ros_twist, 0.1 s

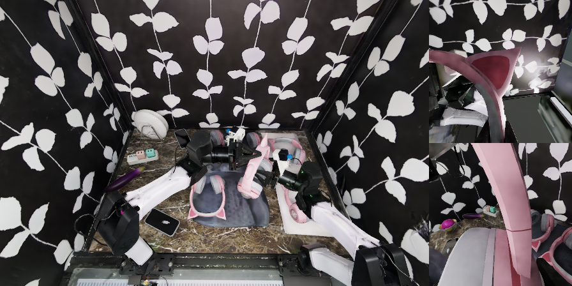R 306 -126 257, 53 84 -9, 82 -54 -20, 69. L 250 -84 401, -10 -99 10, -5 11 99, 15. Camera -109 58 897, 64 -1 -77, 0 -100 2

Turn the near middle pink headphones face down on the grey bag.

right_twist: {linear: {x: 0.004, y: -0.001, z: 0.002}, angular: {x: 0.00, y: 0.00, z: 0.00}}
right_gripper: {position: 0.069}
left_twist: {linear: {x: 0.000, y: 0.000, z: 0.000}, angular: {x: 0.00, y: 0.00, z: 0.00}}
left_gripper: {position: 0.000}
